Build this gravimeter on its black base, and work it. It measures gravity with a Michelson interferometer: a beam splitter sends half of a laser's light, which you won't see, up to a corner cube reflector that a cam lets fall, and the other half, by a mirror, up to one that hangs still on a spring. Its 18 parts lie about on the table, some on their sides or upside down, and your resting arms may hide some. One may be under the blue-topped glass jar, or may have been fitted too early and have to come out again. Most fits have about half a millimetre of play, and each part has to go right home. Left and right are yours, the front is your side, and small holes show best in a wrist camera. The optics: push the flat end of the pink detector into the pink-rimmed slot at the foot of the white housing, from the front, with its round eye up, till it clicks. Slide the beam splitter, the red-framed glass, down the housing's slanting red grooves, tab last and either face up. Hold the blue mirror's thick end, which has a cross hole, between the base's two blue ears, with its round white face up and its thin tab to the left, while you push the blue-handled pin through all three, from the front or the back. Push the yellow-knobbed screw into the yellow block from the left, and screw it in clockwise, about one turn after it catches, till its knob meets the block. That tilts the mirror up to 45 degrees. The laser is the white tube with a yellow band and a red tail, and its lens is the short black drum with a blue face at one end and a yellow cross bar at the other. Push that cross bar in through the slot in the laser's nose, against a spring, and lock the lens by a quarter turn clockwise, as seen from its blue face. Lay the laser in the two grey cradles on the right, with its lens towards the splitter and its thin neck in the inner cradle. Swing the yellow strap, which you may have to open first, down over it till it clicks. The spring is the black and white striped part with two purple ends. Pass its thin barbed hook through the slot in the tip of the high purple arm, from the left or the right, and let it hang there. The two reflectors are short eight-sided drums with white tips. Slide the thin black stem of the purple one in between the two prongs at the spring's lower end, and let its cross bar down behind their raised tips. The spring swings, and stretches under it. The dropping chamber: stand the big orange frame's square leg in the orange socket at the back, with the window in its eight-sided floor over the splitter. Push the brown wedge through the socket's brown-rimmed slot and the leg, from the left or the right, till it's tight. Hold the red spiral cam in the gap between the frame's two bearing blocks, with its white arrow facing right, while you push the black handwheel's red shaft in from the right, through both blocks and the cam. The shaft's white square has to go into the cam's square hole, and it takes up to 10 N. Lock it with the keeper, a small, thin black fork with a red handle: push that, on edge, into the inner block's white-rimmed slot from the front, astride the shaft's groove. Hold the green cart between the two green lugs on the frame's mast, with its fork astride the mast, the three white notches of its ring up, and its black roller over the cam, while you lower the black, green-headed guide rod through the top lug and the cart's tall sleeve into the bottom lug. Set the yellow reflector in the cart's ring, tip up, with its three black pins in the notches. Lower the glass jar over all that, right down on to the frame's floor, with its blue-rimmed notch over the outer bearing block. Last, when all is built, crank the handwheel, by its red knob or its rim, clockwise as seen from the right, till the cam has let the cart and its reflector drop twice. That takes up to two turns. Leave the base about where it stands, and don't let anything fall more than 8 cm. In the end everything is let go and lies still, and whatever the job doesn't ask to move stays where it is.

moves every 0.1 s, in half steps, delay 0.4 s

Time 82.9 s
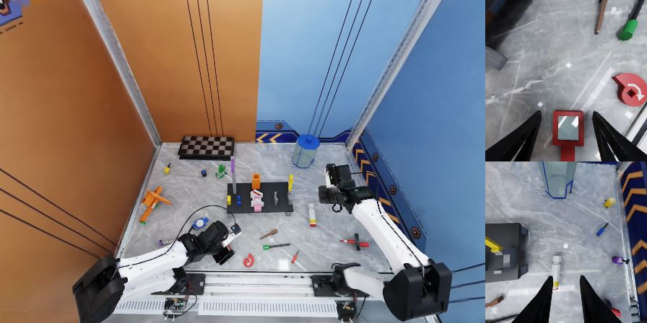C550 R587683360512583554599490494038 L484720320542586527554500416073

L496508492
L499504497
hold
hold
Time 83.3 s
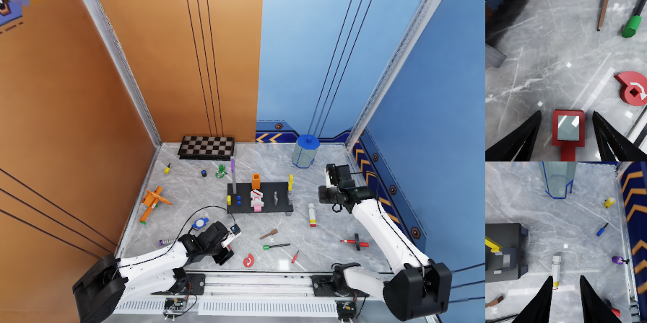C550 R587683360512583554599490494038 L484722320542587527555500416073

hold
hold
L500500500500500500460
L500500500500500500460
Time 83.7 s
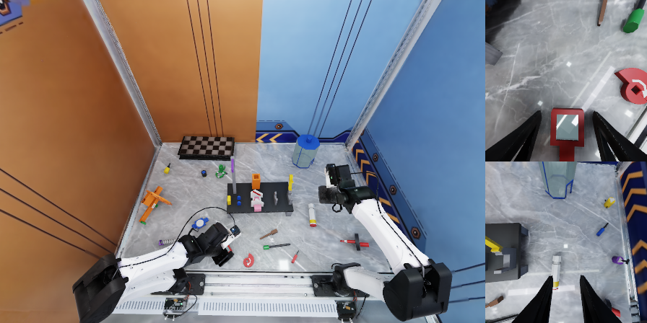C550 R587683360512583554599490494038 L483722319541587527555500416073

L500500500500500500460
L498500499500500500460
L500500500500500500460
L500500500500500500460
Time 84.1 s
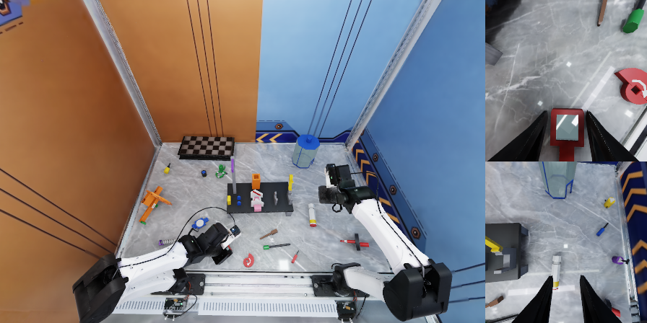C550 R587683360512583554599490494038 L483722319541587527555500416050

hold
hold
hold
hold
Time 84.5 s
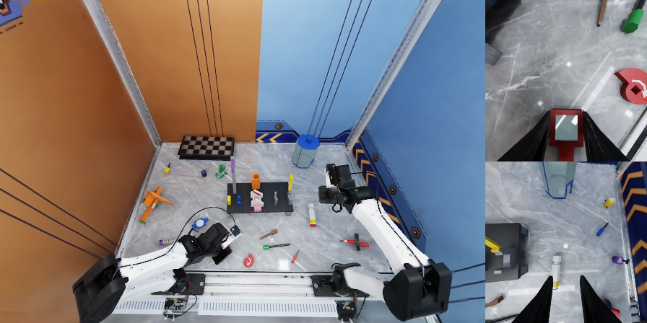C550 R587683360512583554599490494038 L483722319541587527555500416044

R483496486497486491485 L498472499
R469492472495472479485 L498446499
R450484459495456468492 L515424503493498493490
R448474453499450463500 L533412508487494484490
R445468449503446456500 L550420515477490477490
R446468447504444452500 L560426519470490473490
R448470448506442448500 L577418535467488466490
